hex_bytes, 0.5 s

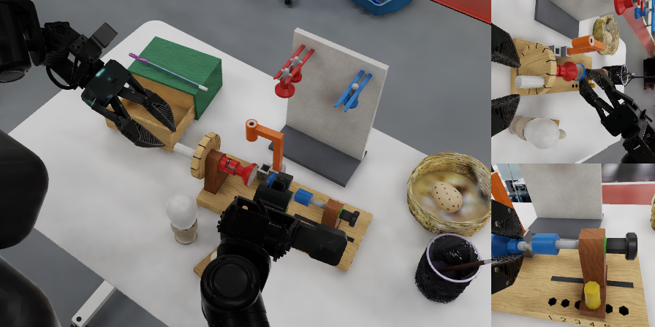R 65 871 571, 21 67 71, -30 74 -60, 19. L -146 830 663, 75 53 -40, -47 -1 -88, 35. Camera 967, 0 81 59, 100 0 0

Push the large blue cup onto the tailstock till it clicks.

7FD7FD803800800800FFF8008008008008008009E2
